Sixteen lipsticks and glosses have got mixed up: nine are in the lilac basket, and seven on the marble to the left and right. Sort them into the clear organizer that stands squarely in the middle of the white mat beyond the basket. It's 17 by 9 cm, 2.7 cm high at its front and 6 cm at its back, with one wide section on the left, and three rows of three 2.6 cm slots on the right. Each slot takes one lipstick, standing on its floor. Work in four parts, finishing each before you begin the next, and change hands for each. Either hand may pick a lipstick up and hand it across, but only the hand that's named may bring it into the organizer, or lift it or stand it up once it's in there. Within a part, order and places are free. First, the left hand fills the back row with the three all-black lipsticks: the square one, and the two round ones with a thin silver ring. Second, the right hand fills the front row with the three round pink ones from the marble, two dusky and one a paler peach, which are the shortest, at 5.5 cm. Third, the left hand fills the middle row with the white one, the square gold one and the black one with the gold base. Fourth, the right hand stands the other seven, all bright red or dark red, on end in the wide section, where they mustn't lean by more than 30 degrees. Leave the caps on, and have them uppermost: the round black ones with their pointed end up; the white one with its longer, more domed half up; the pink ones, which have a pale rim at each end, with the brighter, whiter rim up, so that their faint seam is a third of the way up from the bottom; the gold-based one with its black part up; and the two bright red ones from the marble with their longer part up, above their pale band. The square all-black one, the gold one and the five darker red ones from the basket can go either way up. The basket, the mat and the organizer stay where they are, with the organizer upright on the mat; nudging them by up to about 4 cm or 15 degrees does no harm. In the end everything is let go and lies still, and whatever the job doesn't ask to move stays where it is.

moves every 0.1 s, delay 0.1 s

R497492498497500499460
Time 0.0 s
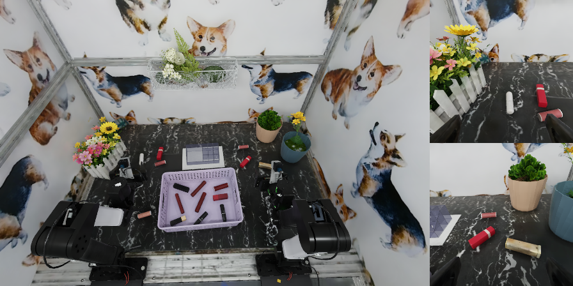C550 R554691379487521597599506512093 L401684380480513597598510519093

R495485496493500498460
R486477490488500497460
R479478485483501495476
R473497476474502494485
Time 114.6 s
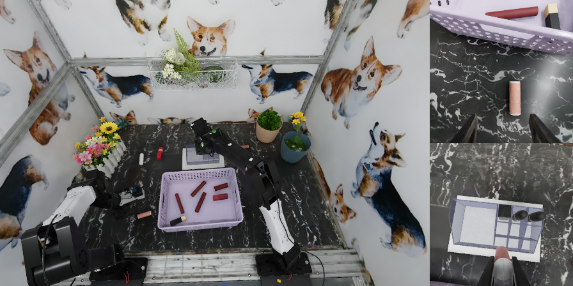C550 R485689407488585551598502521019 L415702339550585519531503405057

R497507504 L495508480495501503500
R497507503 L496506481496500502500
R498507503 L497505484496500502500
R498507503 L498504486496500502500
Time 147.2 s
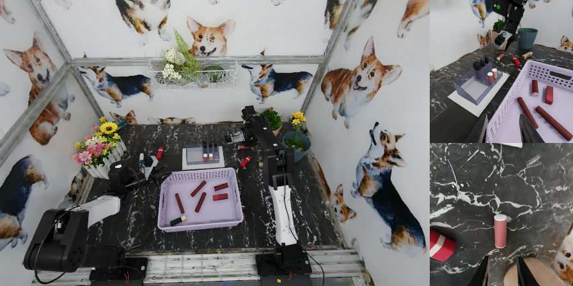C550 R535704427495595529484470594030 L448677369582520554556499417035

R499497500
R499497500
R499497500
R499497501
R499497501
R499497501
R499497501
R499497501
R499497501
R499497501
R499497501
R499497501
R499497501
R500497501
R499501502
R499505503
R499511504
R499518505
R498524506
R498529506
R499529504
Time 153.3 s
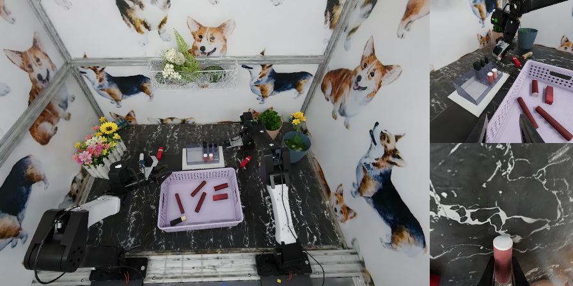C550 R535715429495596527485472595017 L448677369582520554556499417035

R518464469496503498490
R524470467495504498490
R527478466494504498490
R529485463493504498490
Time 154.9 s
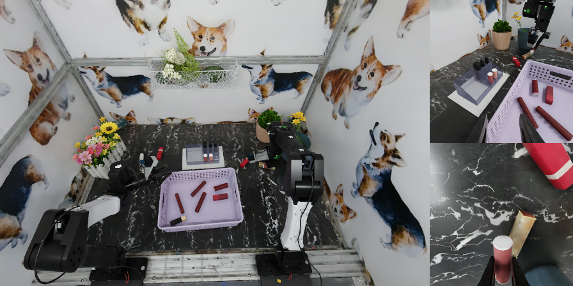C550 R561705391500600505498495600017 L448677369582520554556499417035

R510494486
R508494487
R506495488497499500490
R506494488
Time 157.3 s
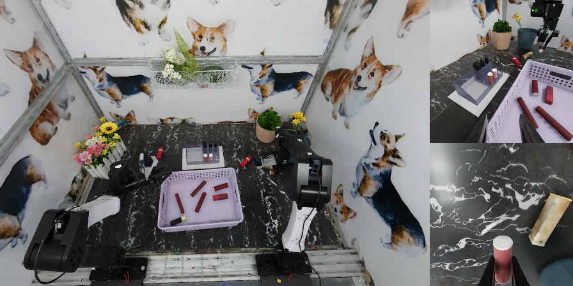C550 R567704382500600499498501600017 L448677369582520554556499417035

R499525502
R499526502
R499522503
R499522503
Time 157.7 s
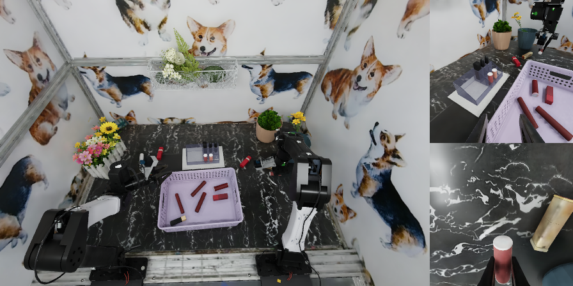C550 R567707382500600500498500600017 L448677369582520554556499417035

R499523502
R499524501
R499525500498500499490
R499526500
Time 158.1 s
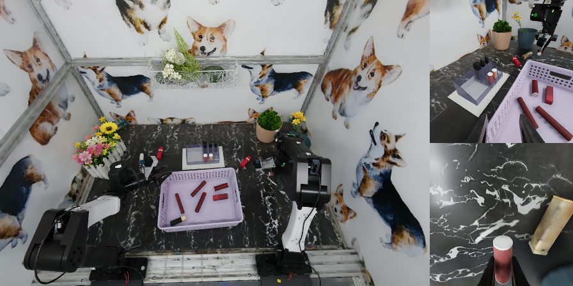C550 R567709383500600502498498600017 L448677369582520554556499417035

R499525499
R500524499
R500522499
R500521498
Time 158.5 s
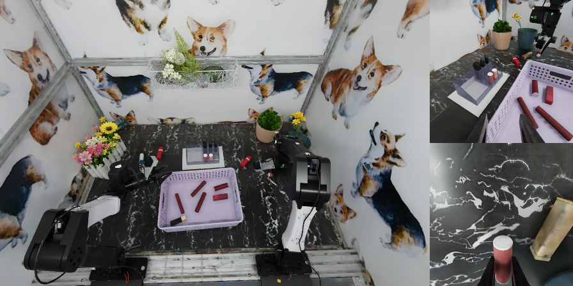C550 R567711383500600503498497600017 L448677369582520554556499417035

R500519498497500499490
R500519497497500499490
R500518497497500500490
R500518497496500500490
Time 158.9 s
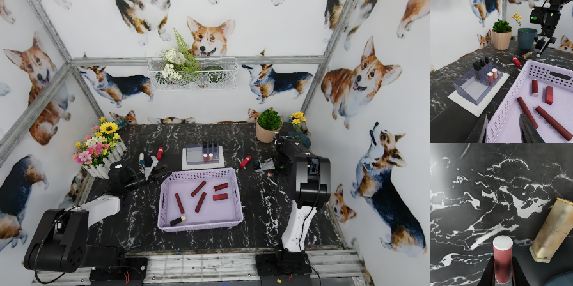C550 R567712383500600503498497600017 L448677369582520554556499417035

R500514497497500499490
R500508499
R500502500
hold
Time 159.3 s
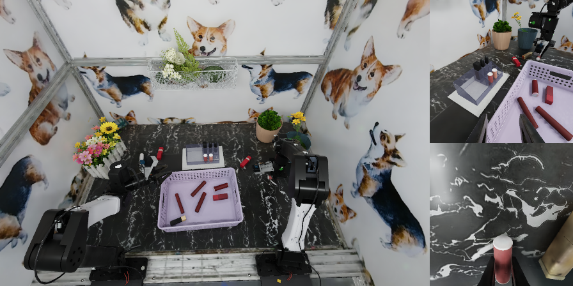C550 R567716382500600500498500600017 L448677369582520554556499417035

hold
hold
hold
R500500500500500500519
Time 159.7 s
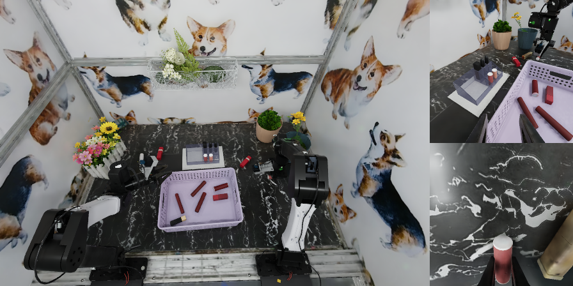C550 R567716383501600501498499600017 L448677369582520554556499417035

R500500500500500500519
R500500500500500500514
hold
hold
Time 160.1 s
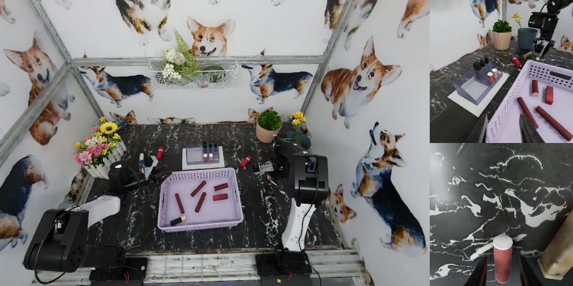C550 R567716383501600501498500600035 L448677369582520554556499417035

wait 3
R500496500
R499493500
R499484500
R499475499
R497470500500500495522
R495468500501501490522
R490469499501501485512
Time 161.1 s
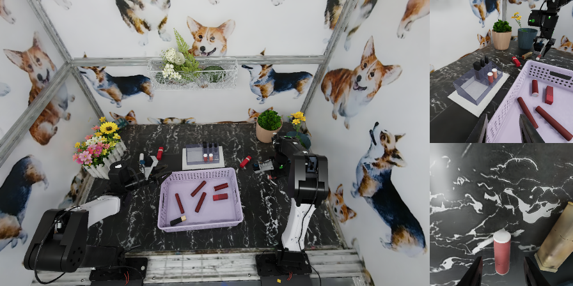C550 R567713383503600499498501600051 L448677369582520554556499417035

R488471498502501483500
R492475498502502484500
R497479498502503486500
R501480499502503488500
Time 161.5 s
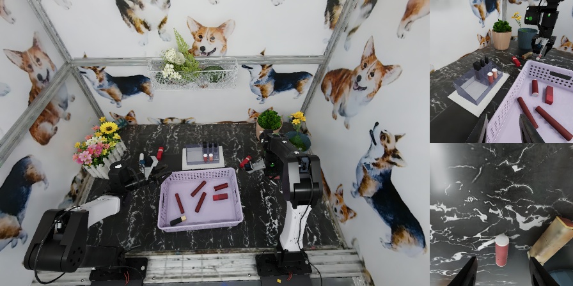C550 R560709382517599499495502600057 L448677369582520554556499417035

R503482501503503491500
R501483500503502491500
R499484500502502491500
R499485500502502493500
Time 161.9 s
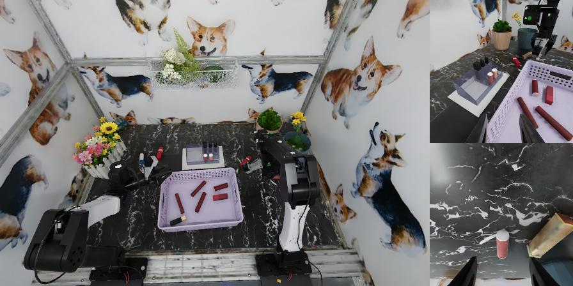C550 R560708382525597499497502600057 L448677369582520554556499417035

R501486501502502495500
R504490500501502497500
R505491500
R504491501
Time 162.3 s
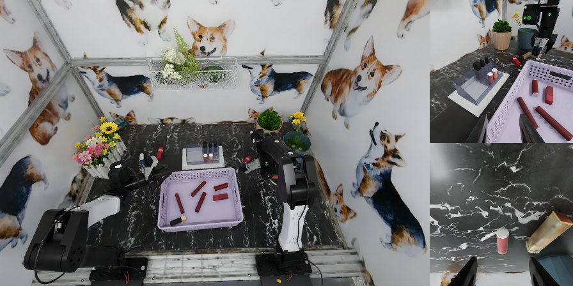C550 R559706382530596500498501600057 L448677369582520554556499417035

R503491501
R503493501
R502495500
R501496500
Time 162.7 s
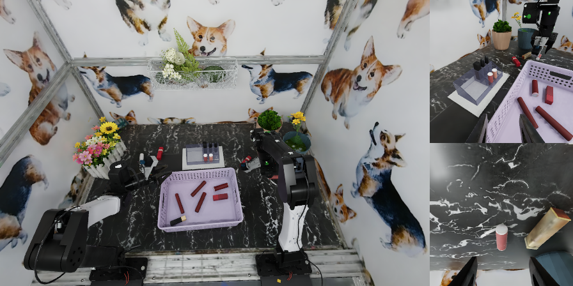C550 R559705382531595500498501600057 L448677369582520554556499417035

R500497500
R500497501
R500498501
R500498501
R502502501
R503506501
R505513501
R507520501
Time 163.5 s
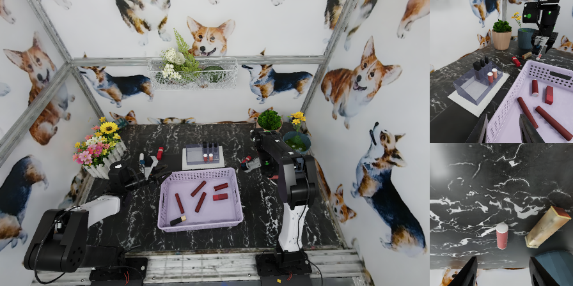C550 R560704382531595500498501600057 L448677369582520554556499417035

R507524501
R506525502
R504521503
R503521502
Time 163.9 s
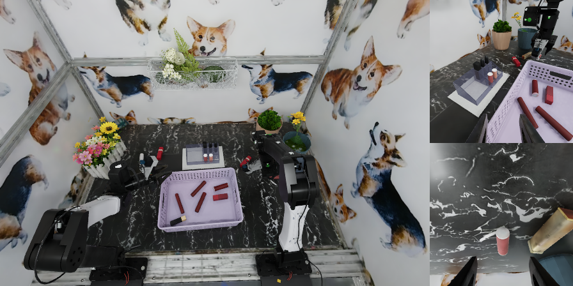C550 R561708382531595501500499600057 L448677369582520554556499417035

R503522501
R503523500
R504524499
R504524499497498500500
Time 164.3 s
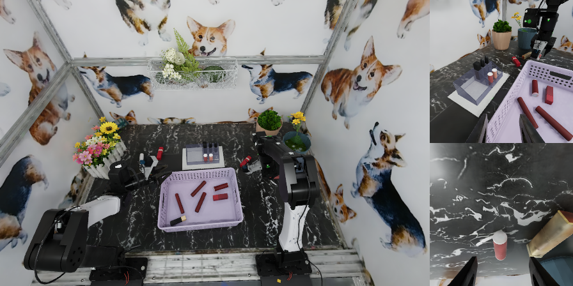C550 R562710383530595503499497600057 L448677369582520554556499417035

R503523498497498500500
R503523497497498499500
R503523497497499499500
R502522497496499500500
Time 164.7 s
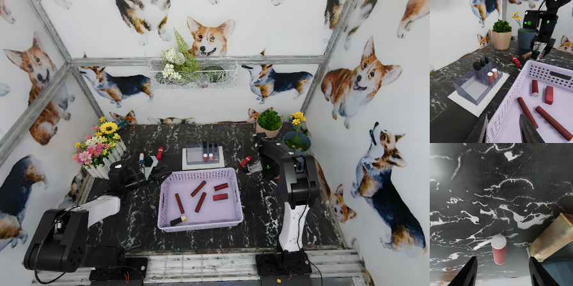C550 R562712383530595504499497600057 L448677369582520554556499417035

R502520498496499500500
R502519497496499500500
R502518497497499500500
R502517497497499500500
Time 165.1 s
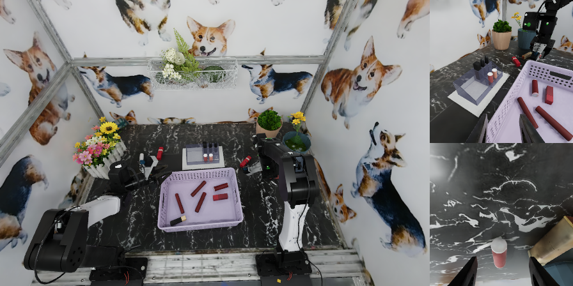C550 R562713383531595503499497600057 L448677369582520554556499417035

R502517497497499500500
R502515497497499500500
R501509498
R500504499
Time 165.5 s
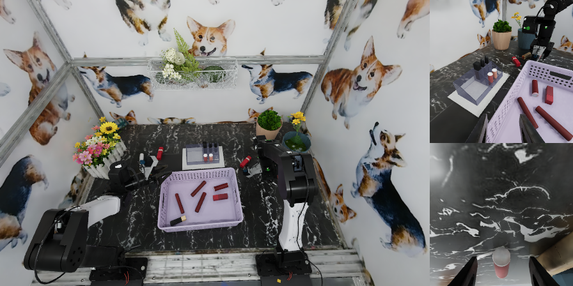C550 R563717383531595501498499600057 L448677369582520554556499417035

hold
R499500500500500500460
R499499499499500500460
R499499499499500500472
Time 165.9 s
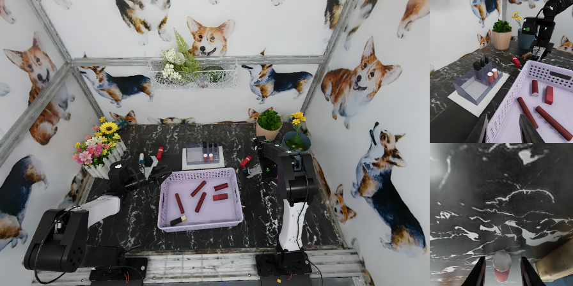C550 R563717383531595501498499600028 L448677369582520554556499417035

R499499499499500500491
R499499499499500500492
R499499499499500500492
hold
hold
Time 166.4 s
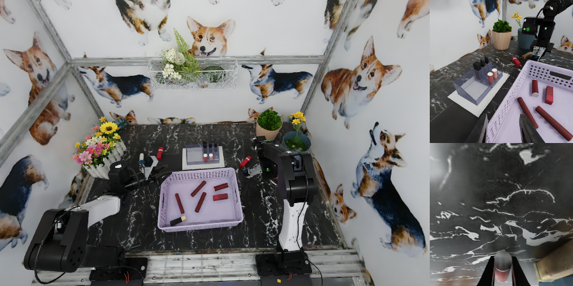C550 R563717383531595501498500600018 L448677369582520554556499417035

hold
hold
hold
hold
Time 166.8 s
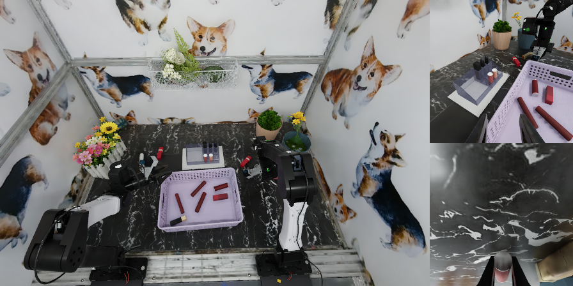C550 R563717382531595500498501600018 L448677369582520554556499417035

hold
R499496501
R497493501
R496485501
R495478500
R486473502501501507490
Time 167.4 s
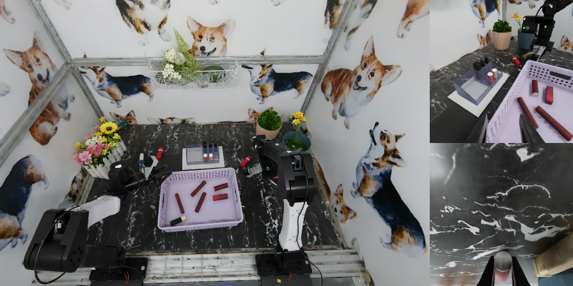C550 R563716383531595500498501600018 L448677369582520554556499417035

R478470504502501514490
R471469506503502521490
R467470506504502524490
R463470507504503527490
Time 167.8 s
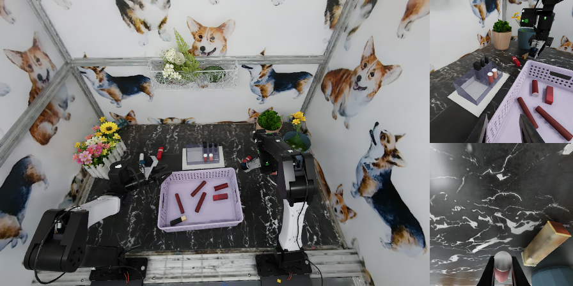C550 R557710385520598500499500600018 L448677369582519554556499417035

R462471508504503528490
R461472510504503528490
R459474510504503529490
R457477510503503529490
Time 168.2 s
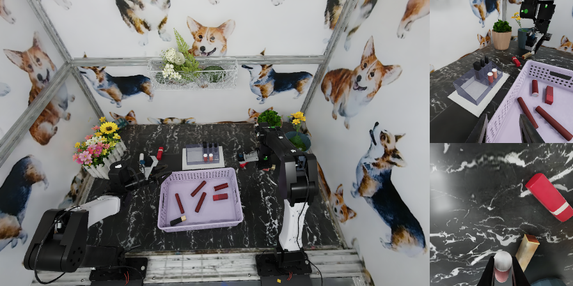C550 R548703389496600502501498600018 L448677369582519554556499417035

R457479511503503530490
R456481513503503530490
R456484514502503530490
R456486517503503530490
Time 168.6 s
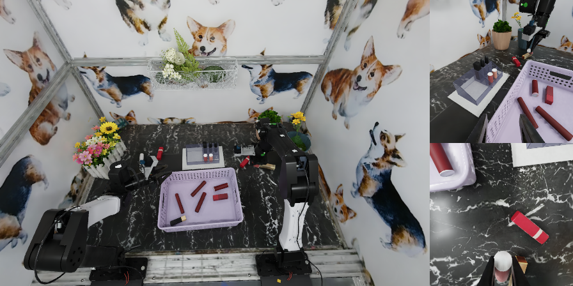C550 R538698391474597505504496600018 L448677369582520554556499417035

R455486520503504531490
R454485521504504531490
R453484522505503532490
R454482523506503532490
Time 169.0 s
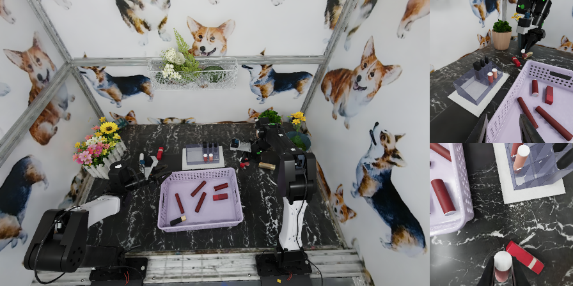C550 R526696395449586507509498600018 L448677369582519554556499417035

R453483521506502532490
R452484519505502532490
R452485518504501532490
R453483519505501532490
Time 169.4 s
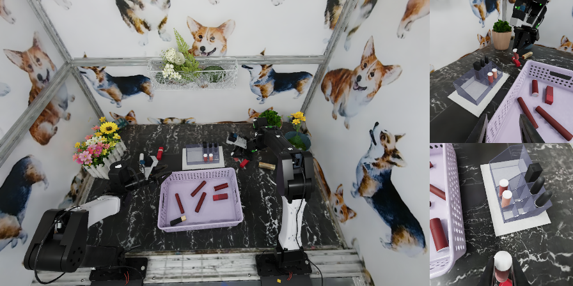C550 R515693400429569512514498599018 L448677369582520554556499417035

R456481518505501531490
R466481514505500525490
R470480513505500522490
R474480512506499520490
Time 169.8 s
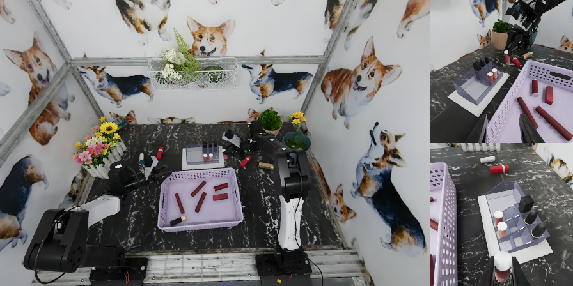C550 R505692405416551515518501598018 L448677369582519554556499417035

R476482510505499519490
R478484507505499517490
R482485505505498514490
R487490503505498511490
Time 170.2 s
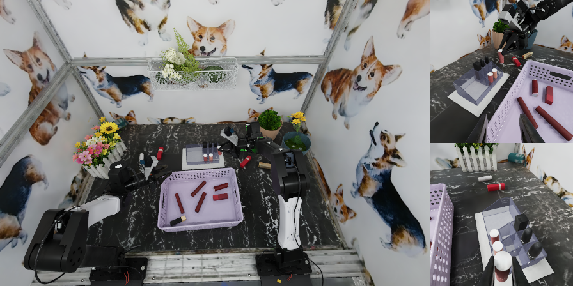C550 R500689407410539518520502598018 L448677369582519554556499417035

R491494502505497508490
R493499500504497506490
R494501499504497505490
R494502498504497504490
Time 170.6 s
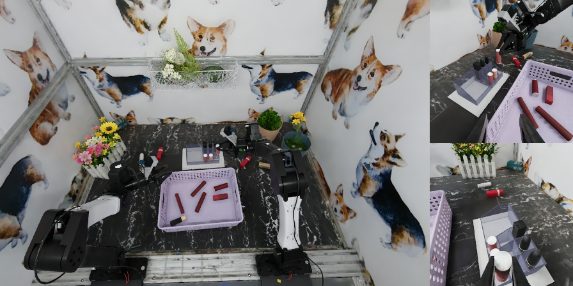C550 R498689409408535519521502598018 L448677369582519554556499417035

R495500497504497504490
R495498497504497504490
R495496497504497504490
R495495497503497504490
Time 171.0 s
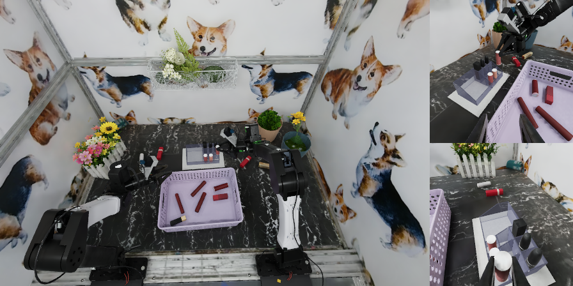C550 R498690409408534519521502598018 L448677369582519554556499417035

R495496497503497503490
R495496496503497503490
R495497497503497503490
R496497498503498502490
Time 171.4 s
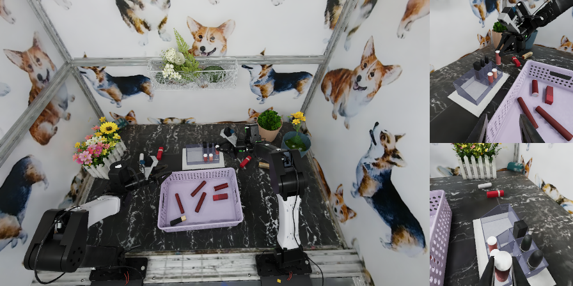C550 R498690408407533518520501598018 L448677369582519554556499417035

R498497500
hold
hold
hold
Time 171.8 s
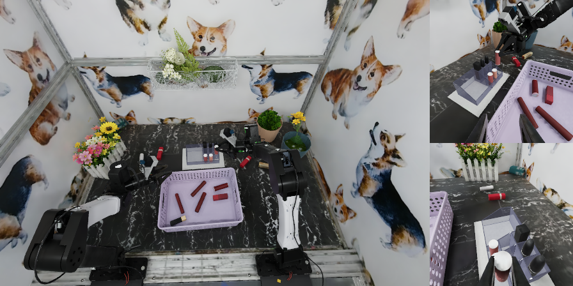C550 R497689408406531517518499598018 L448677369582519554556499417035

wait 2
R501501500
R502503500
R502504500
R502505500
R501506501
R501507501
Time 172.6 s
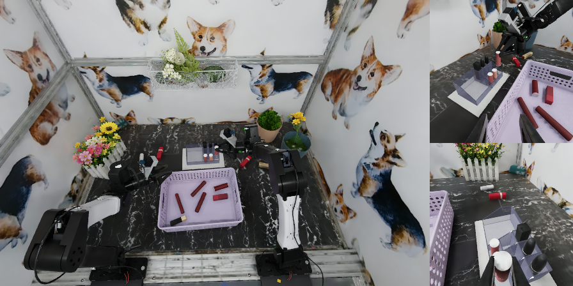C550 R497690408406531517518500598018 L448677369582519554556499417035

R501507502
R501508501
R501507502
R501506502
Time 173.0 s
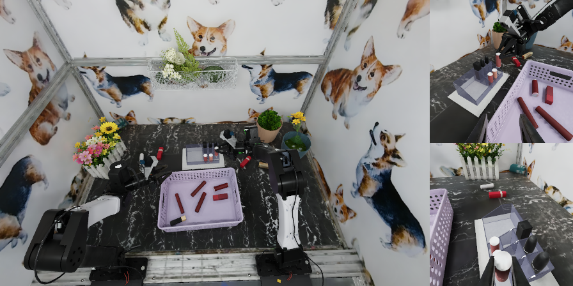C550 R497692408406531517518500598018 L448677369582519554556499417035

R501505502
R501505502
R501504501
R501504501
